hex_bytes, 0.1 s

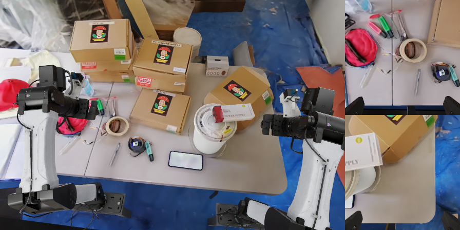R 373 609 317, 6 88 48, 100 -2 -9, 95. L -317 626 383, 3 91 42, 99 2 -10, 95. Camera 916, 1 86 51, 100 -2 0

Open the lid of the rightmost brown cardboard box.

87680E87686B827888000800800800800800800000
